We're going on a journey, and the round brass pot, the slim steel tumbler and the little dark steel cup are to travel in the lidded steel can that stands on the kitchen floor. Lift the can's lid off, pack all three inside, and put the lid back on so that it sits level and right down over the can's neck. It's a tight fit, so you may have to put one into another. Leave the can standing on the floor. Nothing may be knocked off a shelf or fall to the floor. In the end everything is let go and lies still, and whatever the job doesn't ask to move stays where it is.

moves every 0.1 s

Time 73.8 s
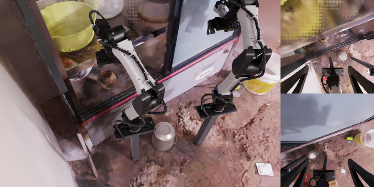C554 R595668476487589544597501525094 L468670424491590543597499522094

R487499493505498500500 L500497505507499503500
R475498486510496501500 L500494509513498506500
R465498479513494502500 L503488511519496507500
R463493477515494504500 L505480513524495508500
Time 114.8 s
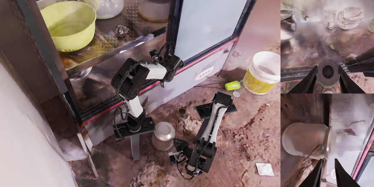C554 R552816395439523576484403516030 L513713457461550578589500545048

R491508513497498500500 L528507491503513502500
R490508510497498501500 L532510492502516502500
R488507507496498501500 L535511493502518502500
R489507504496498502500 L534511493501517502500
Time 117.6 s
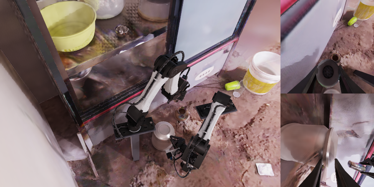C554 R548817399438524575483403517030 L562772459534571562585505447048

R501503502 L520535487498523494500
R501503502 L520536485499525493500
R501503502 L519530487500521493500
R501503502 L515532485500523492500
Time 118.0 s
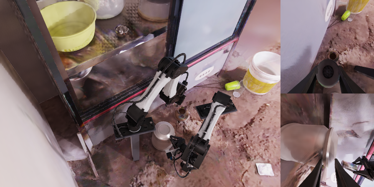C554 R548817399438524575483403517030 L565782457544572554576503435048

R501503502 L516531485501526490500
R501503502 L514535487503529488500
R501503502 L510537483504530488500
R501502503 L507533479507531487500
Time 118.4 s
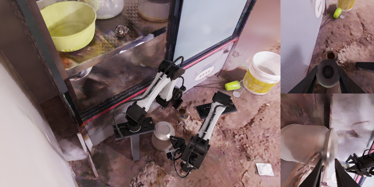C554 R548817399438524574484403519030 L565795457556569546564499423048

R502502503 L507528478509532485500
R502501503 L508515480508526487500
R502501503 L508511479507522488500
R502501503 L509508479506519489500
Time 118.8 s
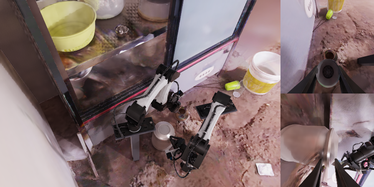C554 R548818399438525574484403519030 L565802456568561540551500414048

R502501503 L507511479505518490500
R502501503 L501515477503515493500
R502501503 L500513476502514494500
R502501503 L501509477502512494500
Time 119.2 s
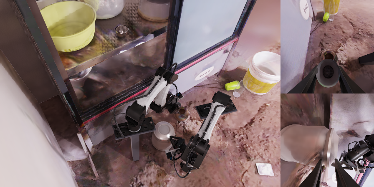C554 R548818399438525574484403519030 L565806456572558538545501411048

R502501503 L503503479501511494500
R502501503 L503498482501509495500
R502501503 L504496484501508495500
R502501503 L505494486501508495500
R502501503 L505494486501508495500
R502500503 L505494486501508495500
R501500502 L505494486501508495500
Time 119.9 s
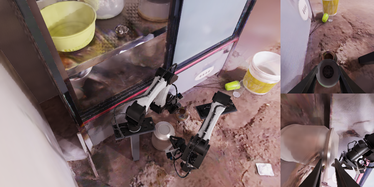C554 R548818399438525574485403519030 L566806455574557537544502410048

R501500502 L505494486501508495500
R501500502 L504495486501507496500
R501500502 L502498486500506497500
R501500502 L501500488499505499500
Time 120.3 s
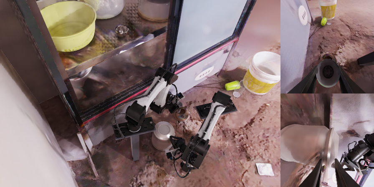C554 R548818399438525574485403519030 L568803455577553536541503409048

R501500502 L499503488498504499500
R501500502 L499504488498503500500
L499504489498503500500
L498504489498503500500
L498504489498503500500
L498504490498502500500
L498504490498502500500
L498504490497502500500
L498505489497502500500
L498505489497502500500
L498518481492503503500
L498530474487504505500
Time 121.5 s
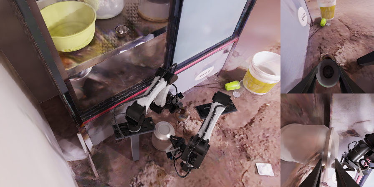C554 R548818399438524574485403519030 L568803455578552536540503408048

L505533478486503506500
L513533486487503506500
L521527495490502504500
L523523502492501503500
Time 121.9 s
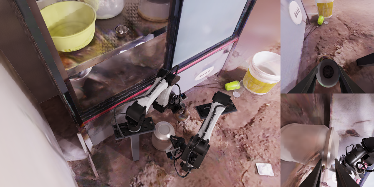C554 R548818400438524574484403519030 L574807456578554531537501407048

L513533500493499504500
L503545494492498505500
L494551486491498506500
L489550482490498506500
